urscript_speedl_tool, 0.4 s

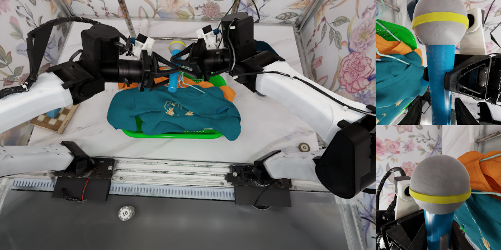R -30 441 377, -90 35 24, 35 93 -3, 29. L -44 442 339, 92 34 21, 35 -94 -2, 44. Camera 700, 0 92 38, 100 0 0

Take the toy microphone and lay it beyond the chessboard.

speedl(in_tool([-0.001, 0.000, 0.000, 0.00, 0.00, 0.00]), a=5) # right
rq_move(218) # right
speedl(in_tool([0.000, 0.000, -0.002, 0.00, 0.00, 0.01]), a=5) # left
rq_move(224) # left
